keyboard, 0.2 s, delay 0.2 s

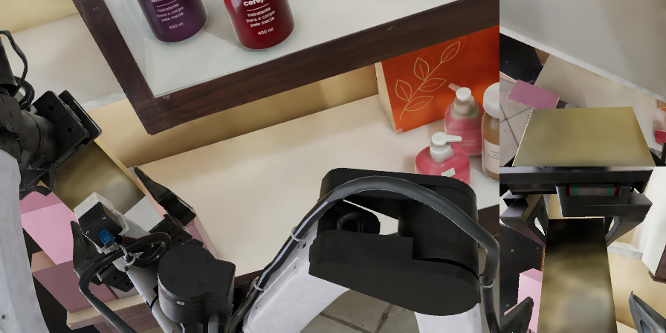R -328 563 494, -52 -25 82, 85 -20 48, 91. L -378 514 548, -16 77 62, 85 -22 49, 73. Camera 850, -20 73 66, 96 27 0

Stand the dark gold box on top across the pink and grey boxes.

R> d18 f4 w3 k3 e2 l2 L> d1 r17 s1 i6 e6 j4 x41
